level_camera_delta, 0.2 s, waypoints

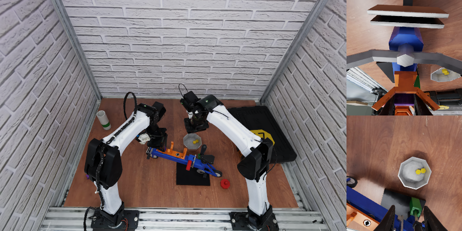R 110 698 474, -6 97 24, 97 0 24, 39. L -34 743 398, 33 93 -16, 27 6 96, 23. Camera 891, 1 78 63, 100 -2 0

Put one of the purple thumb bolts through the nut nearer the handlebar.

R500500500500500500499 L500498500501500500477
